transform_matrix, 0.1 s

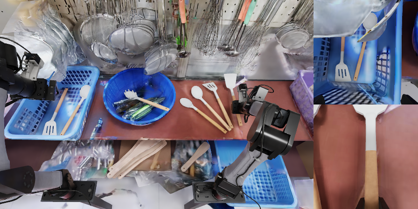R 413 -472 32, 61 -5 -79, -1 -100 5, 16. L 276 359 306, 48 2 -87, 0 -100 -3, 92. Camera -119 -38 825, 56 -1 -83, 1 -100 2
right matrix: 0.790 -0.008 0.613 0.413 0.026 -0.999 -0.048 -0.472 0.613 0.054 -0.788 0.032; gripper: 0.016
left matrix: 0.875 0.004 0.484 0.276 -0.009 -1.000 0.025 0.359 0.484 -0.026 -0.875 0.306; gripper: 0.092

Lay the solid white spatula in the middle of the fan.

right matrix: 0.787 0.008 0.617 0.413 0.004 -1.000 0.008 -0.467 0.617 -0.004 -0.787 0.018; gripper: 0.000
left matrix: 0.875 0.004 0.484 0.276 -0.009 -1.000 0.024 0.359 0.484 -0.026 -0.875 0.306
